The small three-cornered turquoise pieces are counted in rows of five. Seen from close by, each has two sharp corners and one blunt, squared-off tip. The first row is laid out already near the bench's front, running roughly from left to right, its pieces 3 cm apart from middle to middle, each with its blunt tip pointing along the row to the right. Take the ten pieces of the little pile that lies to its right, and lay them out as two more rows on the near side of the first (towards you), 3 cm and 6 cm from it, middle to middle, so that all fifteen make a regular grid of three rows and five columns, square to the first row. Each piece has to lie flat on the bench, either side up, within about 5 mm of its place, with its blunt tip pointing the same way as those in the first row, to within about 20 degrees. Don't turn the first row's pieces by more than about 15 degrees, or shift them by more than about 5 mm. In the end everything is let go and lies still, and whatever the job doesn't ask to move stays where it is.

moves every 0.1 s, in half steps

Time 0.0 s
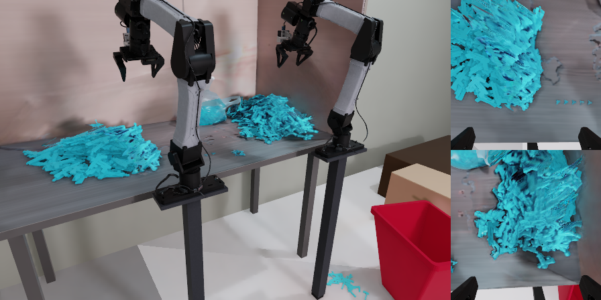C524 R565553586479590539587500549095 L429551510478589540586498552095

L509510502498502499460
L520518504497502497460
L549544510491506495460
L574560515487508494474
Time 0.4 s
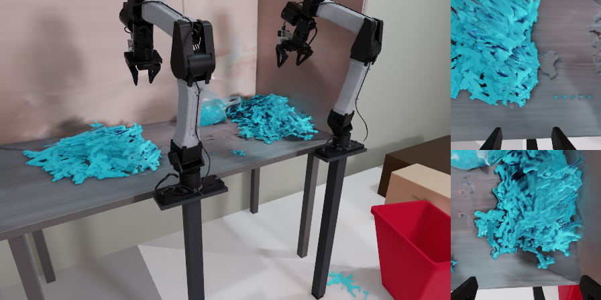C524 R565553586479590539587500549095 L435557512483592536588498548040

L597578519484508494484
L604590520482506493500
L605598521480502493500
L603600525480500493500
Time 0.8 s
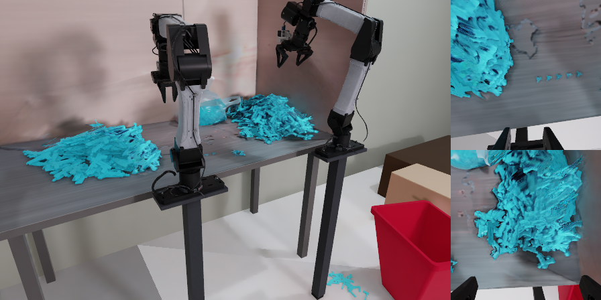C524 R565553586479590539587500549095 L455573515492597524593498537031

L602598529481498494500
L603602530480498493500
L605606531480498493500
L606608533478498495500
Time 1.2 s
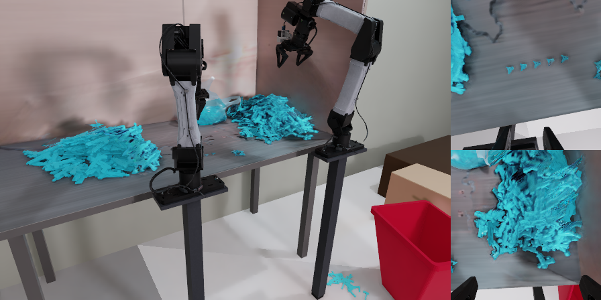C524 R565553586479590539587500549095 L474591518497600510595500530031

L600598530481498494500
L593588530482498493500
L568564522488496495500
L549544513491494495500
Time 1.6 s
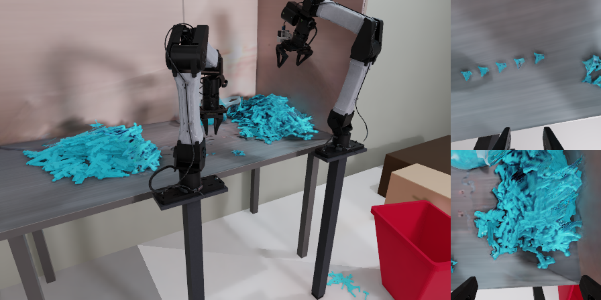C524 R565553586479590539587500549095 L487605523499600500596501527031

L527522505495494496500
L513508498497494497500
L505502494
L504502493
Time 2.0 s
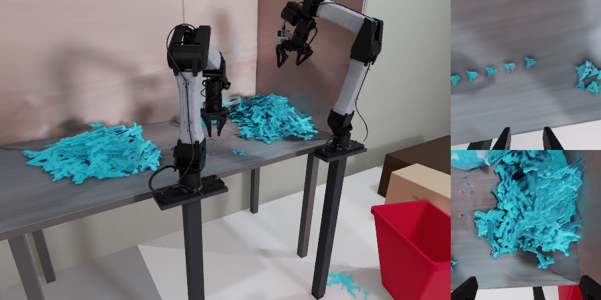C524 R565553586479590539587500549095 L489607524500600501596500528031

L503502490
L503502490
L502502491
L502502491
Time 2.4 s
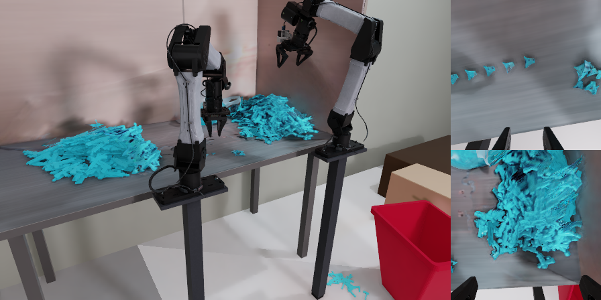C524 R565553586479590539587500549095 L490607524501600500596499529031

L501502493
L500502494
L498502496
hold
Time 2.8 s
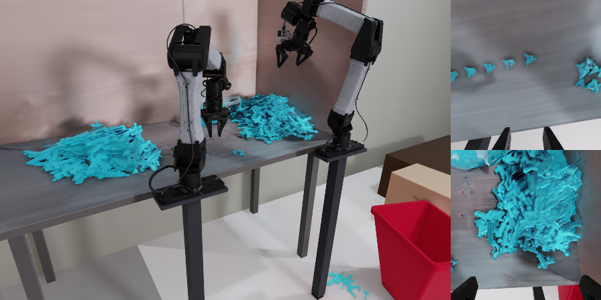C524 R565553586479590539587500549095 L490607523500600499596500529031

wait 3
L506502500500506500500
L511504499500512500500
L530510499500532500500
L544516498500548500500
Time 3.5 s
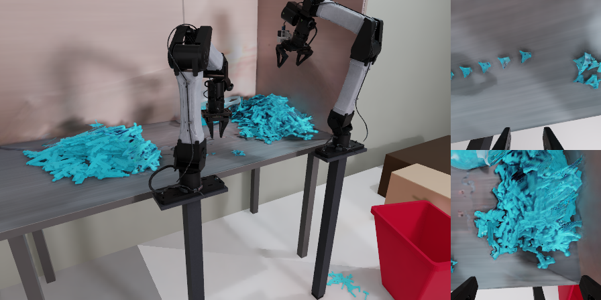C524 R565553586479590539587500549095 L492608522500600498597501522031

L559528498501566498500
L568534500504576498500
L567538502504576498500
L561538505505574497500
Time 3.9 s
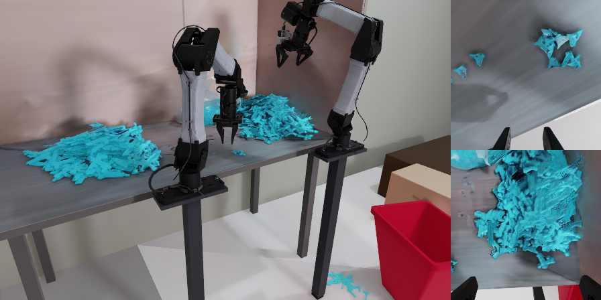C524 R565553586479590539587500549095 L503613521499600496599500487031

L545530509505556497500
L531522510505542497500
L518510513505526497500
L509504511505516497500
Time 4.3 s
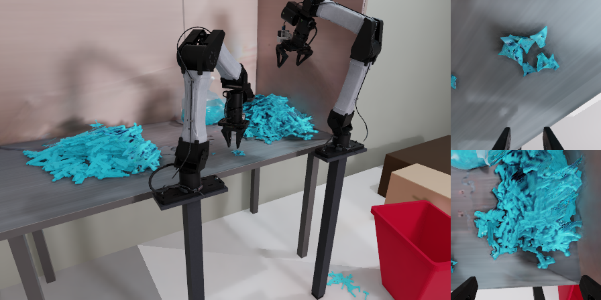C524 R565553586479590539587500549095 L508616521499600497595500468031

L506502508504510498500
L505502507504508498500
L503502505504506498500
L503502505504504498500
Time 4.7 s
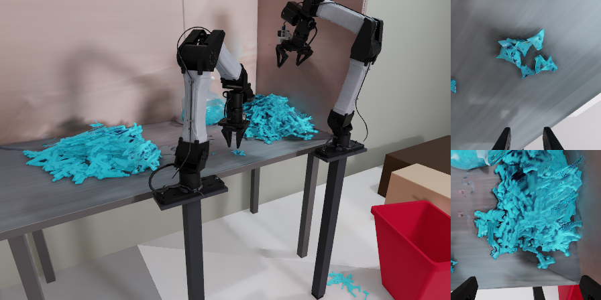C524 R565553586479590539587500549095 L508617521499600497594500466031

L503500505
L503498503
hold
hold
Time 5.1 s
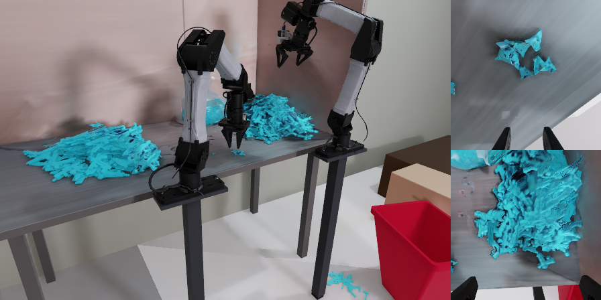C524 R565553586479590539587500549095 L508617521500600498594500465031

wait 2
L502494504501498498492
L505492507501494498492
L519494530503476490500
L534494550504460483500
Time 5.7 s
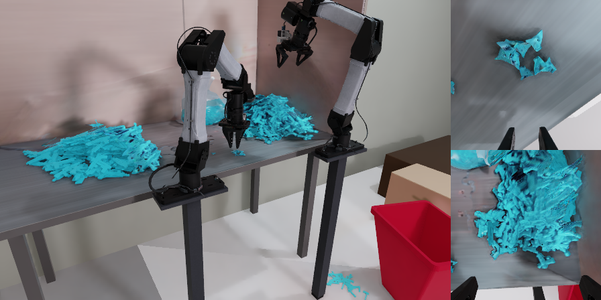C524 R565553586479590539587500549095 L509617522501600498595499468023

L545502567505448478500
L548512573505444475500
L533524554503454481500
L520530538502466486500
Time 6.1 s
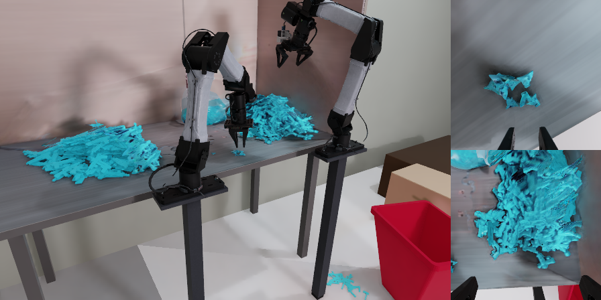C524 R565553586479590539587500549095 L515620529509600500599491488023

L512528526502478491500
L506530518500486494500
L499526510497490497500
L496518507498492499500
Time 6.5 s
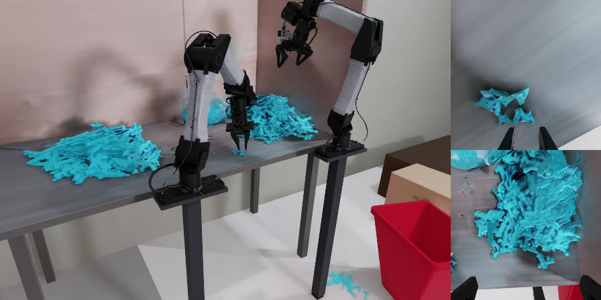C524 R565553586479590539587500549095 L516623531511599502599489492023

L495510506498492499500
L495508506498492499500
L495506506498492499500
L493506505497492500500
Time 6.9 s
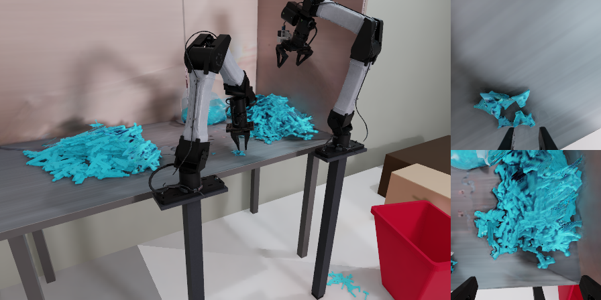C524 R565553586479590539587500549095 L516623531512599502599488494023

L495506503
L497506500
hold
hold
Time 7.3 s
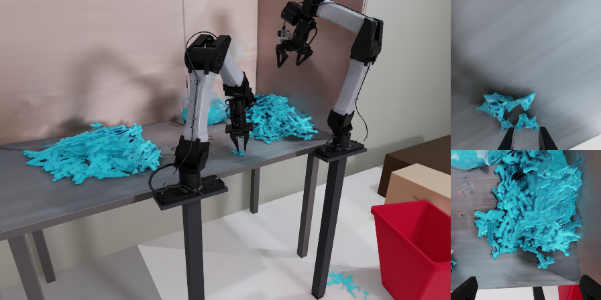C524 R565553586479590539587500549095 L515624531511599501599489496023

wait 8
L500504500500502500500
L500512497497502500500
L498516496496502502500
L498516496495502503500
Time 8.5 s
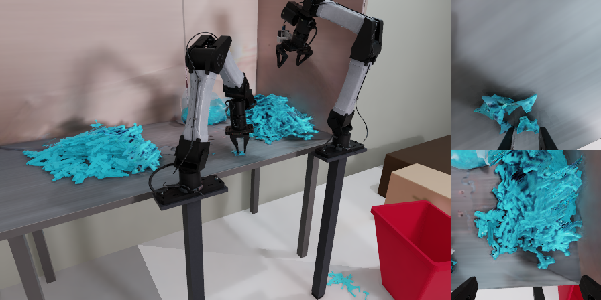C524 R565553586479590539587500549095 L515626531511599499599489496023

L498510499
L500506500
hold
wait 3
L500498503500502500490
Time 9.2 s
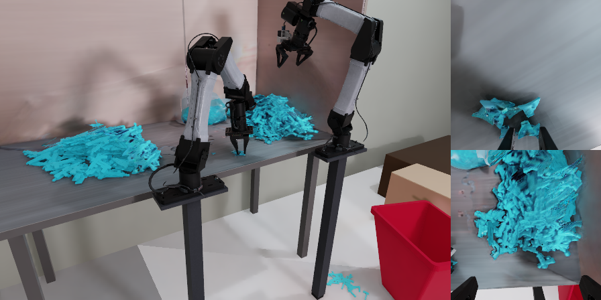C524 R565553586479590539587500549095 L515627530510599498599490497021

L500500500500502500490
L500500500500502500494
L500500500
hold
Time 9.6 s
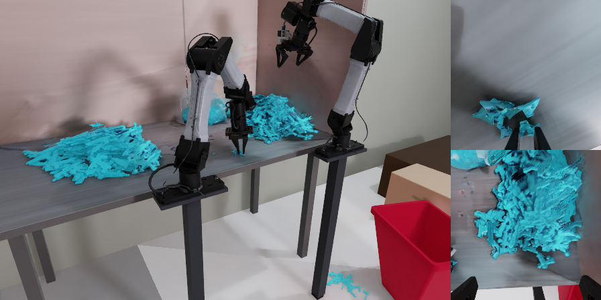C524 R565553586479590539587500549095 L515627531510599498599490496015

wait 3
L503484505505500497500
L505466512511500493500
L507456514514500493500
L508446515516498490500
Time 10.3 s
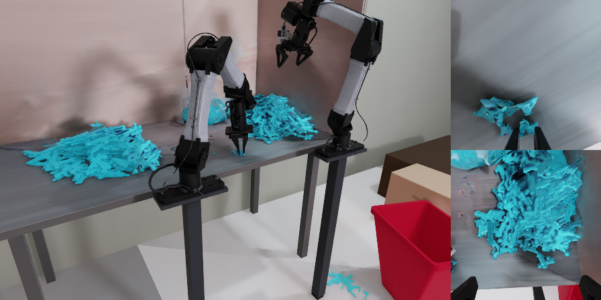C524 R565553586479590539587500549095 L515626531511599500599489495015

L508450515515498492500
L507460511512498492500
L503474505507498495500
L503478505507498495500
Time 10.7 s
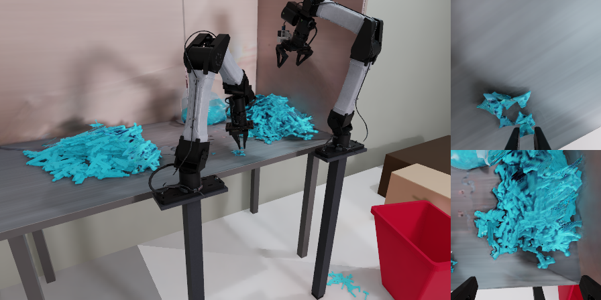C524 R565553586479590539587500549095 L516622532513599503599487495015

L503478505505498497500
L503478505505498497500
L503478505505498497500
L502480504505498497500
L502482504505498497500
L500486503
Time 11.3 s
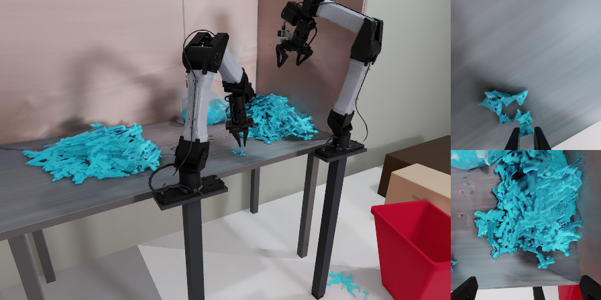C524 R565553586479590539587500549095 L516620533514599506599486494015

L500496500
hold
hold
hold
hold
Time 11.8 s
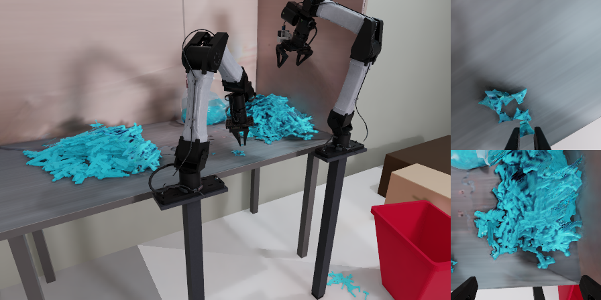C524 R565553586479590539587500549095 L516619533514599506599486495015

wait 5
L495498496500504500500
L491492495502508501500
L463486484506528505500
L437480472508548509500
L396482456514580517500
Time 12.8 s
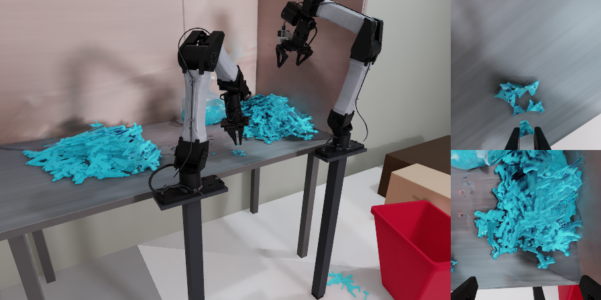C524 R565553586479590539587500549095 L510617531514599507598487484015

L371488448517604523500
L355496439518626528500
L349500440518638534500
L354504443516642537500
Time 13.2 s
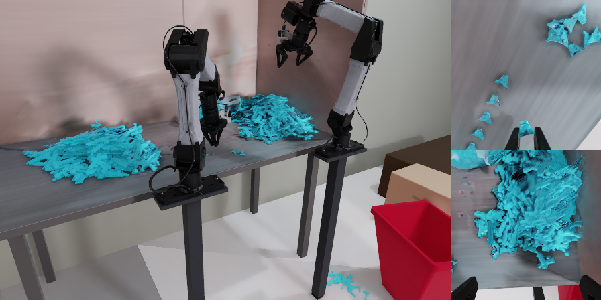C524 R565553586479590539587500549095 L487616523509599511579500439015

L355508445513644540500
L378518451507628535500
L400528460502614531500
L442538472495586522500
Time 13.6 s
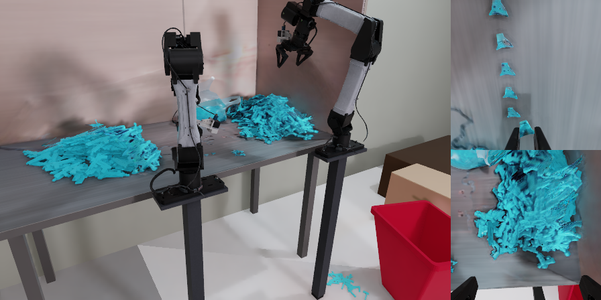C524 R565553586479590539587500549095 L469618515501599511539510408015

L475544484490560512500
L493542489486538504500
L500542484483522501500
L502528486489514501500
